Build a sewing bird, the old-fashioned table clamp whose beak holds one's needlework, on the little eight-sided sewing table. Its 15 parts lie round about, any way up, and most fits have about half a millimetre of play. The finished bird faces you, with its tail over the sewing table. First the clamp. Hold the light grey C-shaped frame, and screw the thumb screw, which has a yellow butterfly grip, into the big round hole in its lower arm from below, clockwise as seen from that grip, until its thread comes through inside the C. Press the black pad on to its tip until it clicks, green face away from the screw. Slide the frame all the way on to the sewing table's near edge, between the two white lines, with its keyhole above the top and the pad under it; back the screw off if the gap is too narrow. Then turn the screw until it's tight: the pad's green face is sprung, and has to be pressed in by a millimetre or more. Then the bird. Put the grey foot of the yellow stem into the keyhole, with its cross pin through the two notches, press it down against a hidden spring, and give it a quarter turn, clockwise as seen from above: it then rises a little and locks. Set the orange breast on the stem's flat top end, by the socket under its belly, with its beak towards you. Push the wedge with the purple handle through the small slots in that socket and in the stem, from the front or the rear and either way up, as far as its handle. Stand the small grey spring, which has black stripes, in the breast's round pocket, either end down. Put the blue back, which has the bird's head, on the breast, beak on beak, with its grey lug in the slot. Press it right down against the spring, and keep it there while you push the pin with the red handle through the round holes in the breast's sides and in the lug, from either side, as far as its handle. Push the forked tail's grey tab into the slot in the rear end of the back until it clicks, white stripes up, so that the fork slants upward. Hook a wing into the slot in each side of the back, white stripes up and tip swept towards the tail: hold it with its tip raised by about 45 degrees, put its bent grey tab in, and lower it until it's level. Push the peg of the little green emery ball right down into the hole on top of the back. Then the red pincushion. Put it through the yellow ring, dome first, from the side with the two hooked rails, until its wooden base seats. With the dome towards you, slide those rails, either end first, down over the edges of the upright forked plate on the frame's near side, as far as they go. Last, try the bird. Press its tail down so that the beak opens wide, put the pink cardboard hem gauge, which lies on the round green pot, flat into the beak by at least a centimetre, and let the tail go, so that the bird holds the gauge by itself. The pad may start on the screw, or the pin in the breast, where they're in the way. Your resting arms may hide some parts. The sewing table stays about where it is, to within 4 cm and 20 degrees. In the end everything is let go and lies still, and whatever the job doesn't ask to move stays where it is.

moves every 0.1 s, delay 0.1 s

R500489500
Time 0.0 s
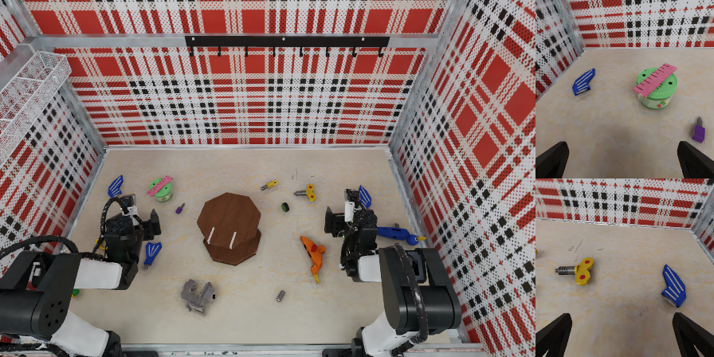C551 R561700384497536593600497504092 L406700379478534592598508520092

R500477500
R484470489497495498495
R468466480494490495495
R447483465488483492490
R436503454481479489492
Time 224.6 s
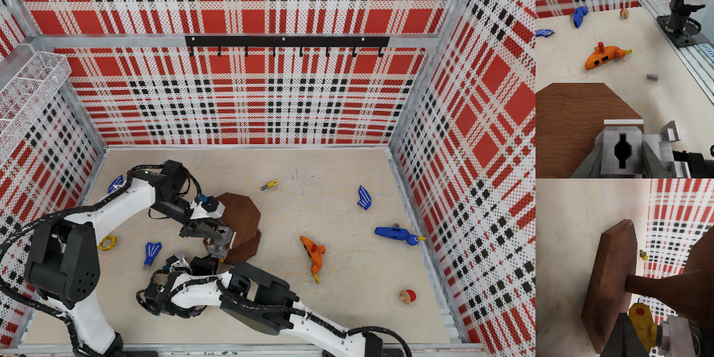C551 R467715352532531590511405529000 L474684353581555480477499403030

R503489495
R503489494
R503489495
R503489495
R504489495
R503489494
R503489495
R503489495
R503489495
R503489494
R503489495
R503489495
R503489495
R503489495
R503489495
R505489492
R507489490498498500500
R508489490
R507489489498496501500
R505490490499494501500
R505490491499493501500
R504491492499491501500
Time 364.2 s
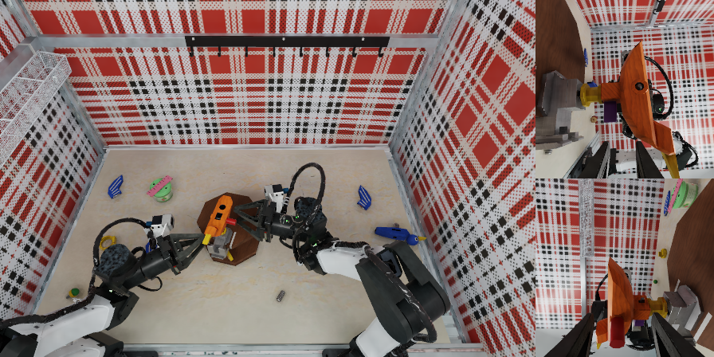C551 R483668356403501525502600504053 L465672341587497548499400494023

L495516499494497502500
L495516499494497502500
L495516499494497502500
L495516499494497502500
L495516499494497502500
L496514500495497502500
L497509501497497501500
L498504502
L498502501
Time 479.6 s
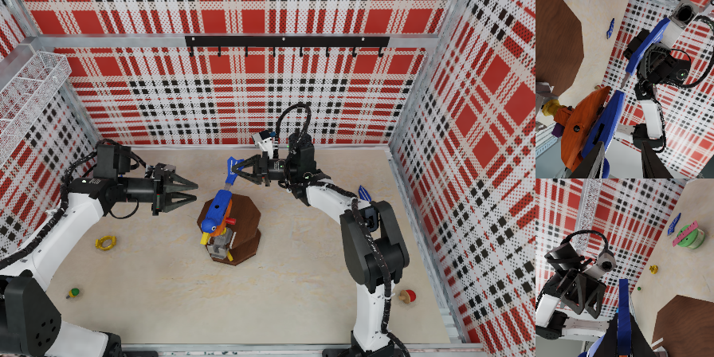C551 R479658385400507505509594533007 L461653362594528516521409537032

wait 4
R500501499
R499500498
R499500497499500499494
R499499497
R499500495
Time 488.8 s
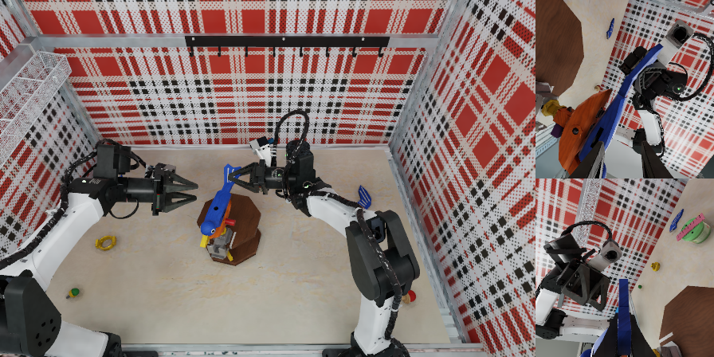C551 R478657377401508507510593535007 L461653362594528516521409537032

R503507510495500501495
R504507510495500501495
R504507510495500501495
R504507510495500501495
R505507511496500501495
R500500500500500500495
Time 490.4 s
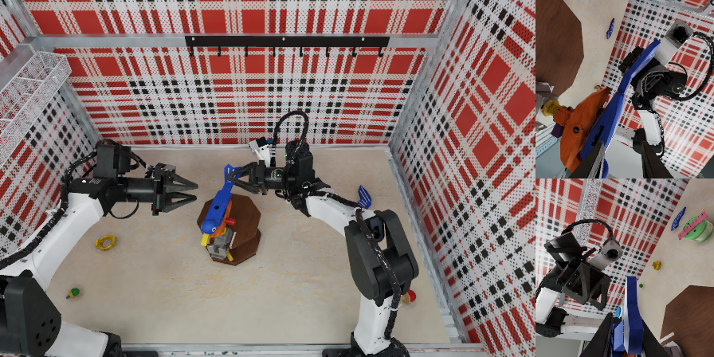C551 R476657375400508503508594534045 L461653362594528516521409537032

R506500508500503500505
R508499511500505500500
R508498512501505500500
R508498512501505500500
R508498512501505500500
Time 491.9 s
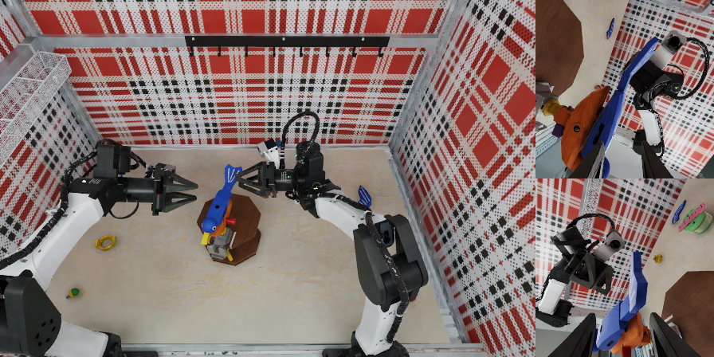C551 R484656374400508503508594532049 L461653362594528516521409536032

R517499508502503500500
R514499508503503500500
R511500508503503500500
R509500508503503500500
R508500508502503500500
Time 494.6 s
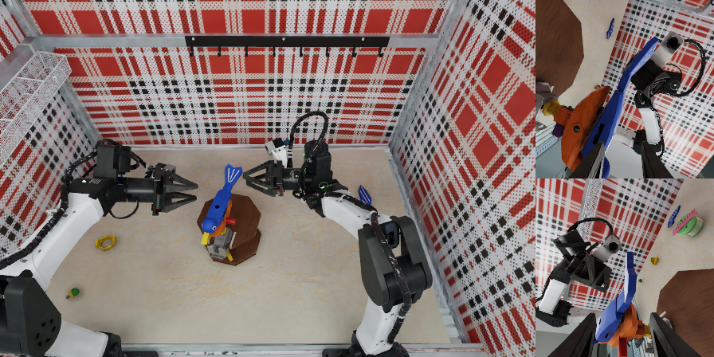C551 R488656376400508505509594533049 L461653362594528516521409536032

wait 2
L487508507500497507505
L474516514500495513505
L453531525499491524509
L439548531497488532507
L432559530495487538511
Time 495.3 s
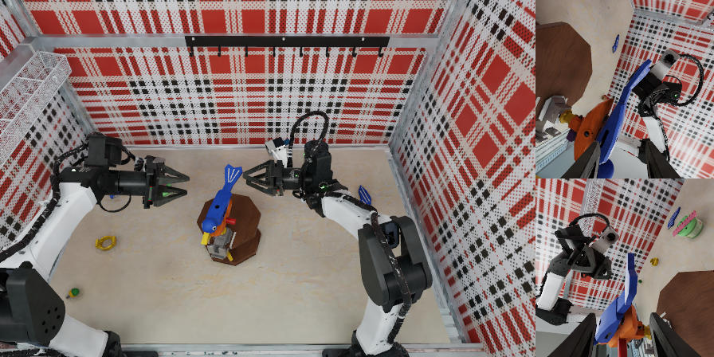C551 R488656376400508506509594534049 L449655371587541526532412535042

L429563527494487541508
L428562526494488542511
L425560528495487543507
L422559530495487543510
L420557531495486543507
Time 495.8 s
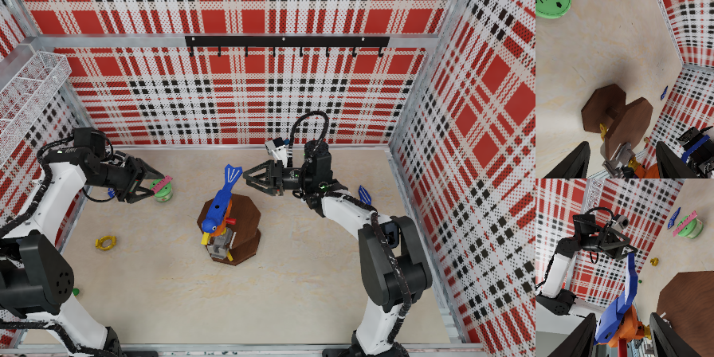C551 R488656376400508506509594534049 L423674384553576537561435545059

L418555533496485543507
L417553535497485544500
L415550537498485544500
L414547539499484544500
L414545538500484543500
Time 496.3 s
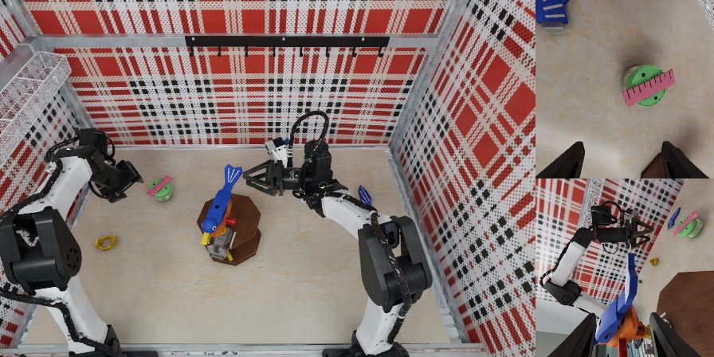C551 R488656376400508506509594534049 L397693396506592538576471558065

L415543537501485542500
L434536530501489532500
L451529523501492522500
L468519515501495514500
L477513512501497510500
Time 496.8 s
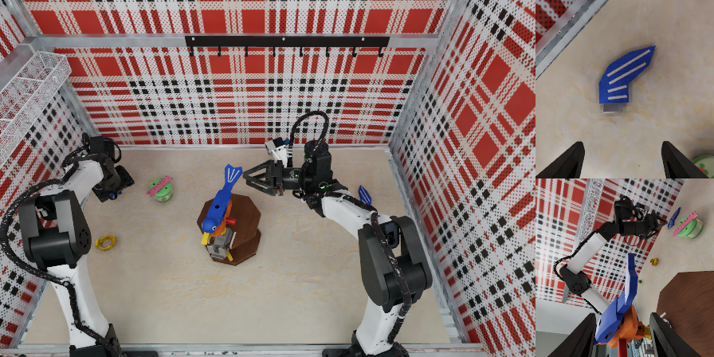C551 R488656376400508506509594534049 L377708407473589537575496566065

L483509507501497507500
L487508503500497505500
L489508500499497505500
L490509498498498504500
L491510498497498504500
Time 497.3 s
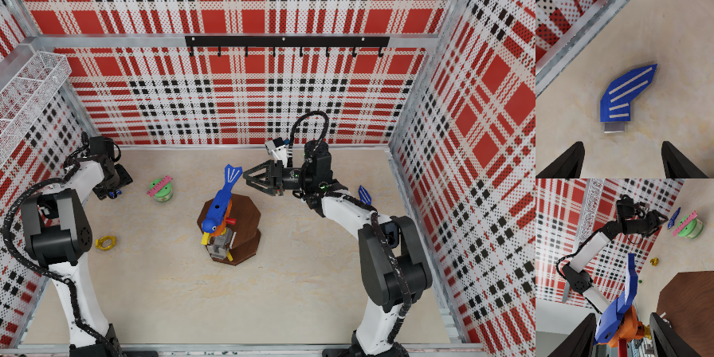C551 R488656376400508506509594534049 L375708409470587540575496566065

L492510497497498504500
L492510497497498504500
L491510497497497504500
L492510497497497504500
L492510497497498503500
L492510497497498503500
L492510497497498503500
L492510497497498503500
L492510497497498503500
L492510497497498503500
L493509497497498503500
L495505498498498502500
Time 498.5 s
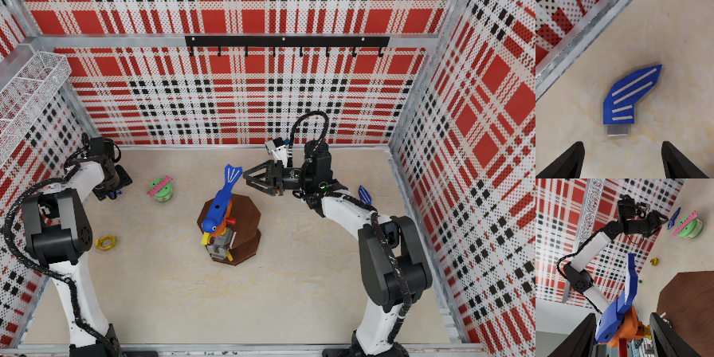C551 R488656376400508506509594534049 L374710409468587537574498567065

L497501499
L498499500
hold
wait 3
L497508502
L495515505
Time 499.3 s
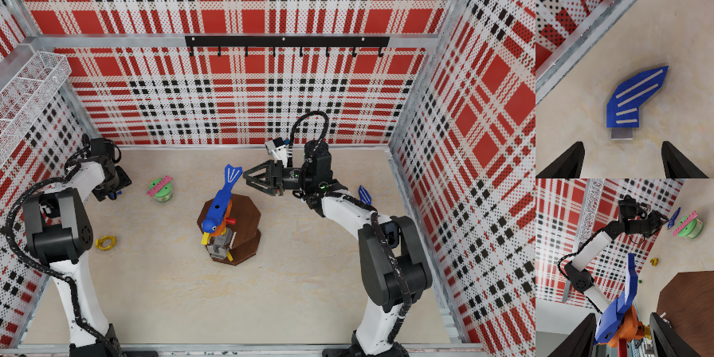C551 R488656376400508506509594534049 L373711409467587537574500568065

L494519506
L495514505
L496509506
L497504508
L497504508
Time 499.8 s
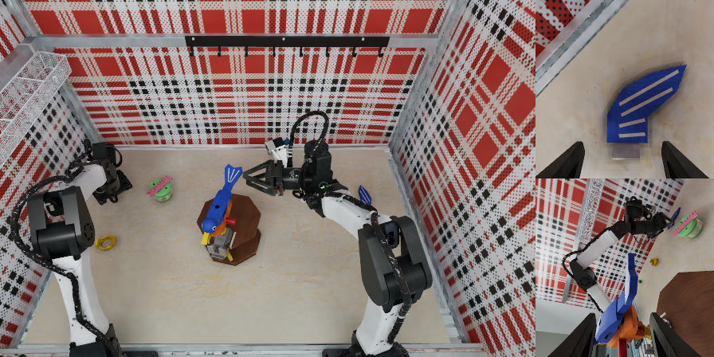C551 R488656376400508506509594534049 L371717410467588535573501568065

L497506507
L497508505
L497507506
L498507506
L499504506
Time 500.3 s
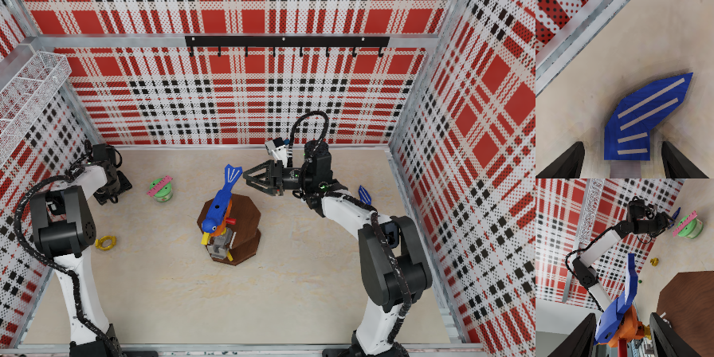C551 R488656376400508506509594534049 L369720411466587535573501569065

L500501504
L501499503
L501500502
L501500502
L501500502
L501500502
L502500502
L502500502
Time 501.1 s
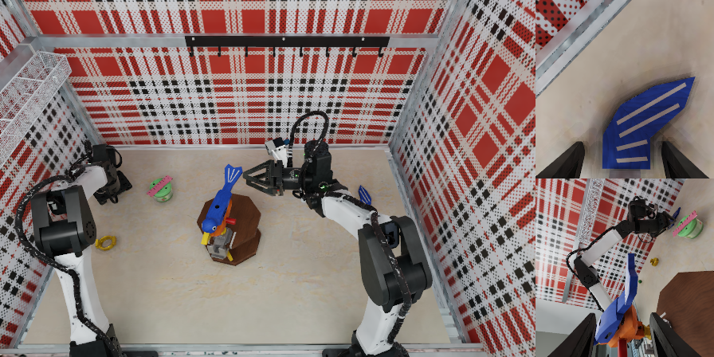C551 R488656376400508506509594534049 L369720412466587536573501568065

L502500501
L502501501
L502501501
L502500501
L502501501
L502501501
L502501501
L502501501
L502501501
L502501501
hold
hold
L502500501
L502500501
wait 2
L502500501500500499460
L502500500500500499460
L501500500500500499460
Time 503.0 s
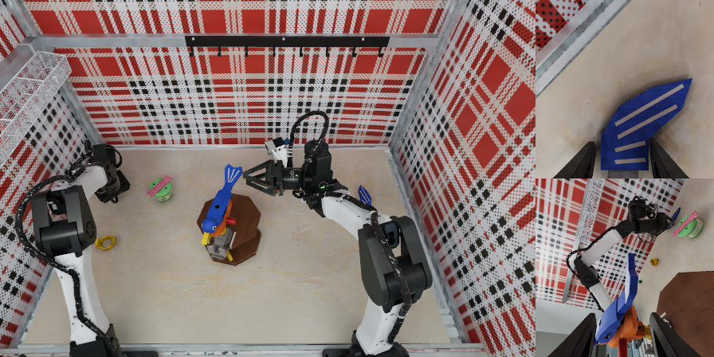C551 R488656376400508506509594534049 L369720413466587536573500568037

L501501499499499500464
L501501499499499500464
L501501498499499500464
L501501497
L501501497
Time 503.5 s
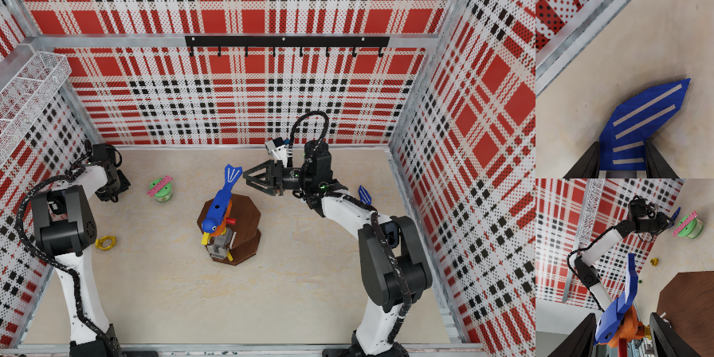C551 R488656376400508506509594534049 L369720413466587536573500568037

L501501497
L501501497
L501501497
L500501497
L499501497
L499500497
L500500497
L500500498
L500500498
L500500498
hold
L500501498
L499500498
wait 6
R510503512499504498493 L500489498
R520507524499508497493 L500478498
R533517544497517493489 L519464499502506498490
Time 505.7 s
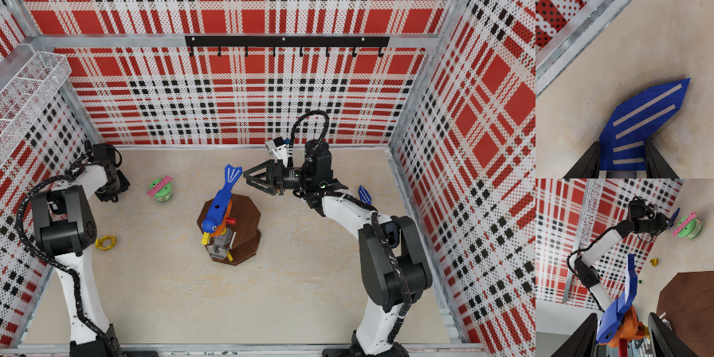C551 R490655378401508508510594533043 L369720412466588534573501569037

R540528558494525489493 L537451502505511496490
R530538560491534486500 L561445503508519493490
R519544557490539483500 L582442506511526490490
R507548552490542482500 L593449505511529488490
R500548552489544481500 L594457503510530487490
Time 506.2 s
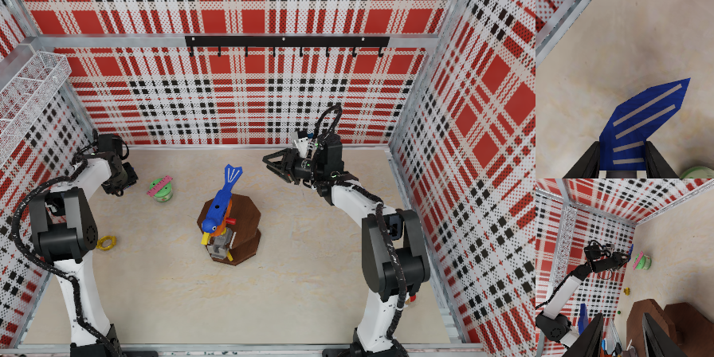C551 R501666400414525545535592516036 L389705413480588544584493554037

R495540545492533486500 L592463502510531487490
R495529538495523491500 L592464501510531487490
R498520527497514495500 L593463502511531486490
R497513519499509497500 L595462503512531486490
R497507510499505498500 L597463503513532485490
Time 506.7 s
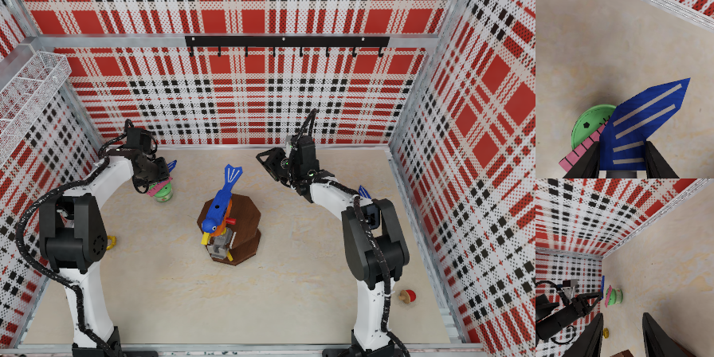C551 R498678414433538564548588498036 L423699412509587549595478522037

R496504504 L597461505515532484490
R496503500 L598460508517533484490
R496504499 L599461510518533483490
R496504499 L596468510516532483490
R496504499 L593479508514531484490
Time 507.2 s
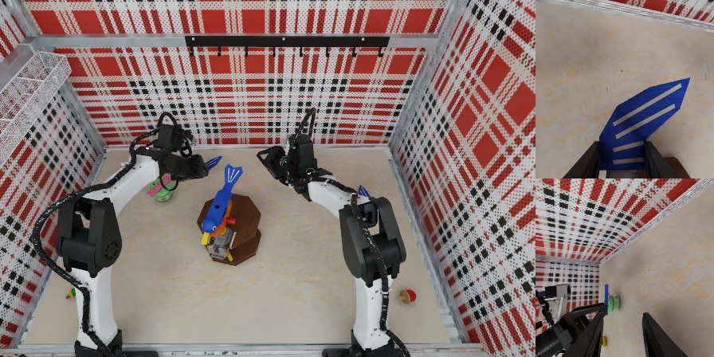C551 R498678415435539565549587497036 L459690413541576550591462483037

R496504499 L576485505511526487490
R496503499 L562485503510522489490
R496504499 L539482503509515491490
R496504499 L523481504508510492490
R496504499 L514483504507507494490
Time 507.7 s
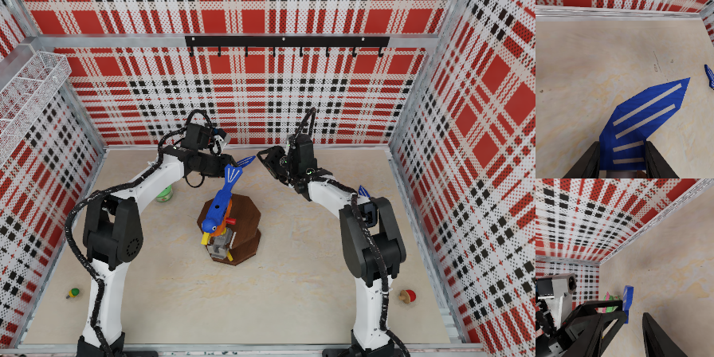C551 R498678415435539565549587497036 L478690413557570543582455464037

R496504499 L511485504507506495490
R496504499 L510485505507506495490
R496503499 L510487505506505495490
R497502499 L510487505506505495490
L510487504506505495490
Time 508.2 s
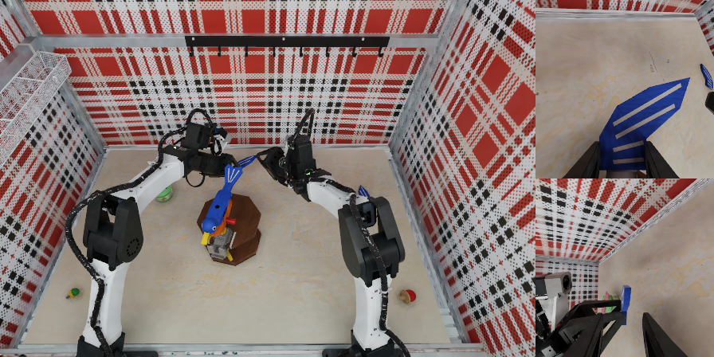C551 R497679415435540565549587496036 L479690413558570542581455463037

L510488504506505495490
L509488504506505495490
L509488504506505495490
L509488505506505496490
L510488504506505496490
L510488504506505496490
L509489504506505496490
L509489504506505496490
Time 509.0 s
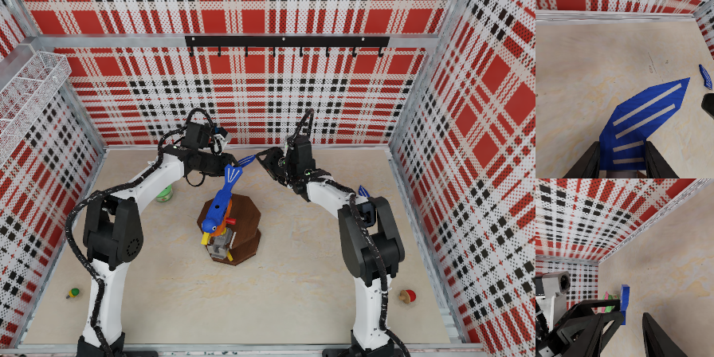C551 R497679415435540565549587496036 L479689414558569542581455462037

L509489504506505496490
L509489504506505496490
L509489504506504496490
L508490504505504496490
L506492503504503497490
L505494502503502497490
L504495502502502498490
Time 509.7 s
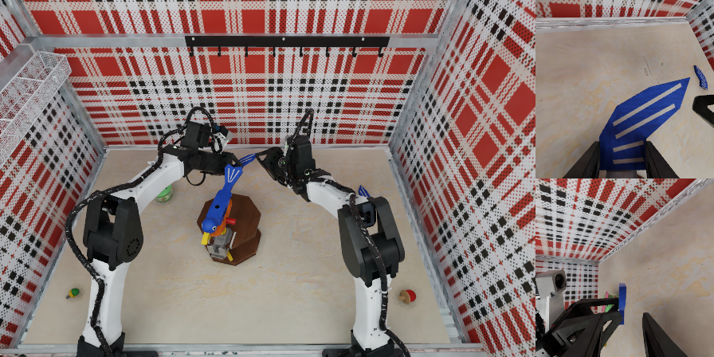C551 R497679415435540565549587496036 L480688414561567543579455459037

L504495502502502498490
L503496501
L503497501
L503497501
L503497501
R495501504 L503497501
R490503509 L503497501
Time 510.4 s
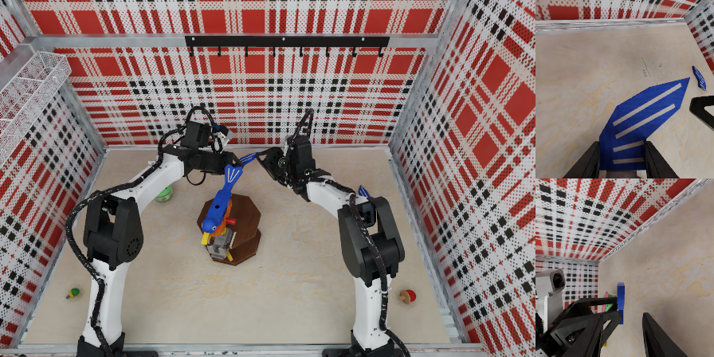C551 R497679415435540565549587496036 L480687414561566543579455458037

R487505512 L502497501
R489507511 L502497501
R493506508 L502497501
R496505507 L502498501
R496504506 L501498501
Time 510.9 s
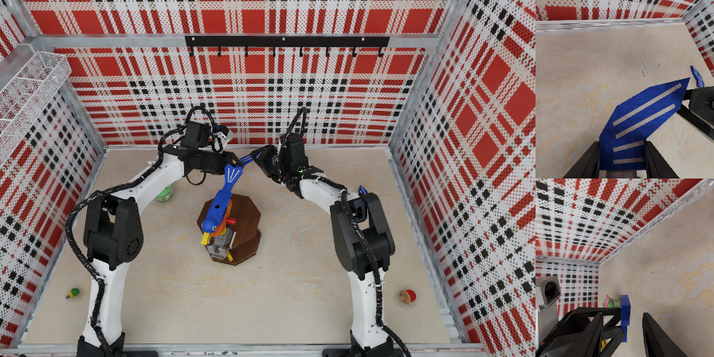C551 R492680419434539565549587497036 L481687414562566543578454458037

R495505506 L501498501
R495506505 L501498501
R496506505 L501498501
R496506505 L501498501
R498505503 L501498501
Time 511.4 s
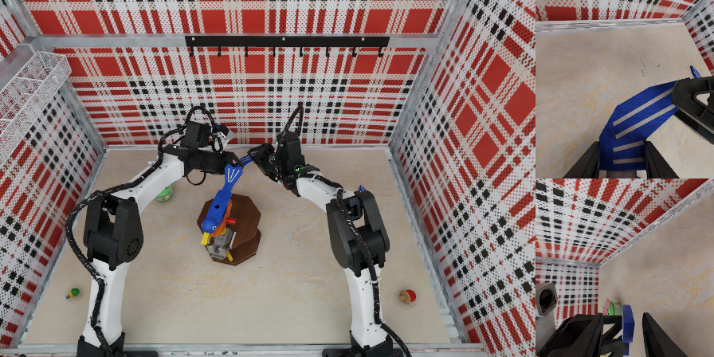C551 R490681421434538565549587498036 L481687414562566543578454458037

R499505501 L501498501
R500504500 L501498501
R501504500 L501498501
R501504500 L501498501
R501504500
R501504500
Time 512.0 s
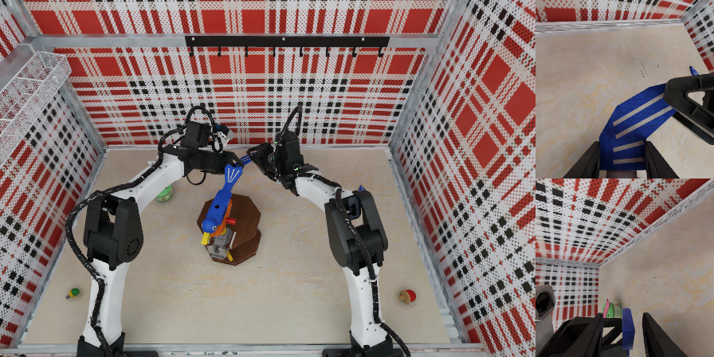C551 R490681422435538565549587498036 L481687415562565543578454457037

R501504500
R501504500
R501502500
hold
hold
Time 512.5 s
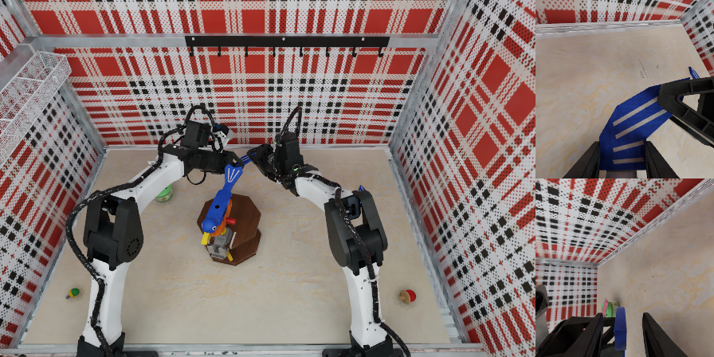C551 R490682422435540564549587496036 L481686415563565543578454457037

hold
hold
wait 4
R500500500501500500464
R500500500501500500464
R500500500501500500487
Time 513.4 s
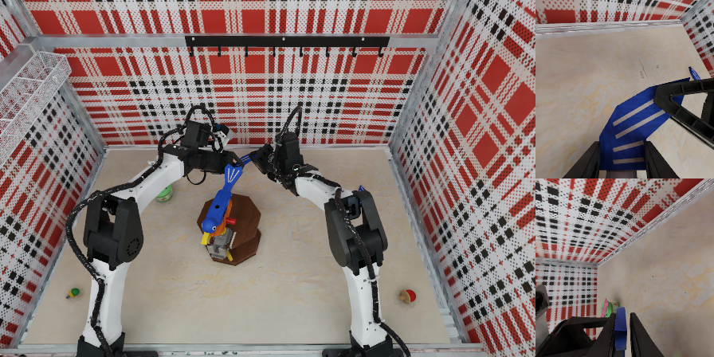C551 R490682422435539564549587497007 L481687415563565543578454457037

R501500500500500500494
R501500500500500500494
R501500500500500500494
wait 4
L500500500500499500514
L499500500500499500514
L500500500500500500513
hold
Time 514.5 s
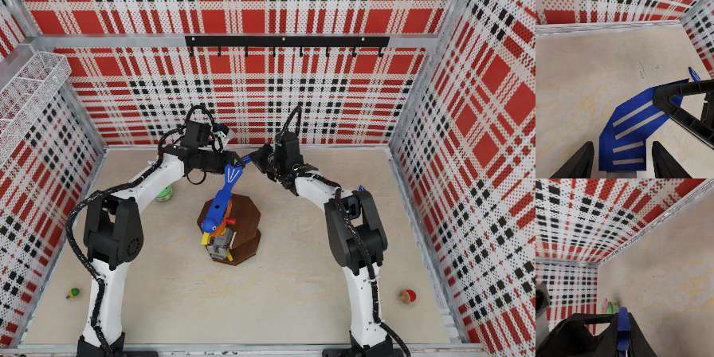C551 R490682422435539564550587497007 L481686415563565543577454457050

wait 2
L493495495
L486488490
L480482485
L476475480
L480473483
L487476487
